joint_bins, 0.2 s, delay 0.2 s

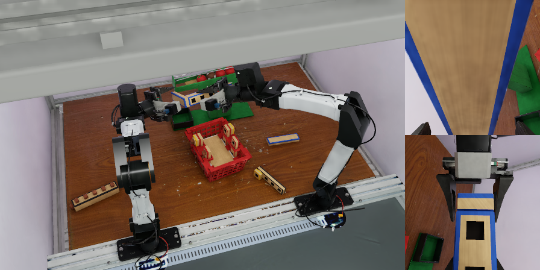R joints 45 86 74 -10 -14 -74, 316 50 304, 49 79 -36, 48 9 87, 31. L joints -4 86 54 16 62 76, 380 133 258, 40 -91 -13, -48 -8 -87, 70. Camera -598 311 1164, 65 -19 -74, -27 -96 1

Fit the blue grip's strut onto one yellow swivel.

128 128 128 128 128 128 0 128 128 128 128 128 128 28
